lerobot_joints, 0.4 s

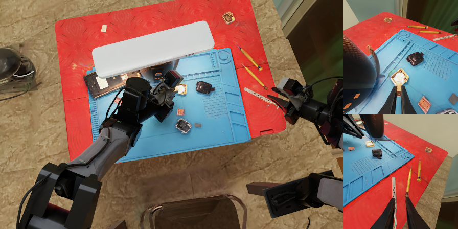R joints -27 78 20 7 -48 -54, 291 -312 46, 71 48 -52, 62 -77 14, 22. L joints -35 116 61 17 23 15, 376 -33 37, 36 -73 -58, -89 -45 2, 10. Camera 140 37 817, 22 -6 -97, -27 -96 0
{"right_j1.pos": -27.3, "right_j2.pos": 78.4, "right_j3.pos": 19.8, "right_j4.pos": 7.0, "right_j5.pos": -48.0, "right_j6.pos": -53.9, "right_grip.pos": 24, "left_j1.pos": -35.2, "left_j2.pos": 116.0, "left_j3.pos": 61.2, "left_j4.pos": 17.2, "left_j5.pos": 23.1, "left_j6.pos": 15.1, "left_grip.pos": 11}

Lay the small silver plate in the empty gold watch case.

{"right_j1.pos": -27.3, "right_j2.pos": 78.4, "right_j3.pos": 19.8, "right_j4.pos": 7.0, "right_j5.pos": -48.0, "right_j6.pos": -53.9, "right_grip.pos": 24, "left_j1.pos": -35.3, "left_j2.pos": 115.1, "left_j3.pos": 61.3, "left_j4.pos": 19.6, "left_j5.pos": 23.9, "left_j6.pos": 15.3, "left_grip.pos": 4}
